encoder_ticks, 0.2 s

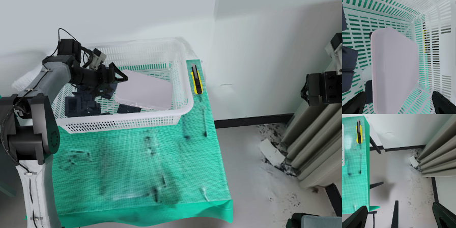R joints -13 76 99 -83 -5 -10, 276 -357 332, 51 -2 -86, -2 -100 1, 92. L joints -2 135 113 -44 44 -13, 534 174 110, 28 -71 -65, -10 -69 71, 92. Camera -86 29 815, 56 -4 -83, -7 -100 0
1896,2914,3179,1104,1986,1930,92,2025,3580,3338,1551,2553,1896,92

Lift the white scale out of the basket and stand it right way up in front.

1896,2914,3179,1104,1986,1930,92,2009,3565,3278,1594,2531,1868,92
